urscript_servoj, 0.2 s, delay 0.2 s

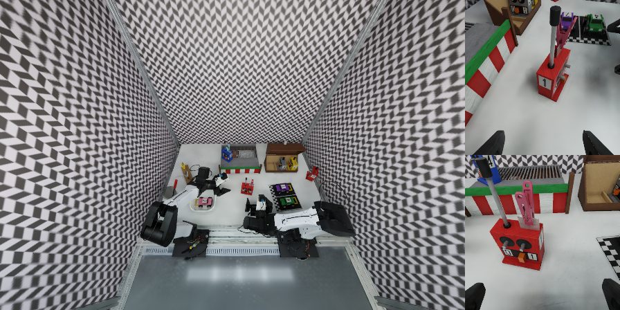R joints 83 83 32 -17 68 68, 181 -81 105, 93 4 -36, 3 -100 -2, 105. L joints -16 76 37 -9 47 40, 266 102 127, 23 -83 -50, -96 -27 0, 70. Camera -112 59 896, 63 1 -77, 0 -100 -1
servoj([1.4572, 1.4538, 0.5623, -0.2924, 1.1864, 1.1803]) # right
rq_move(2) # right
servoj([-0.2831, 1.3320, 0.6440, -0.1516, 0.8150, 0.7067]) # left
rq_move(85) # left

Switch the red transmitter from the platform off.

servoj([1.1836, 0.9992, 0.2285, 0.2284, 0.6895, 0.3589]) # right
rq_move(0) # right
rq_move(86) # left
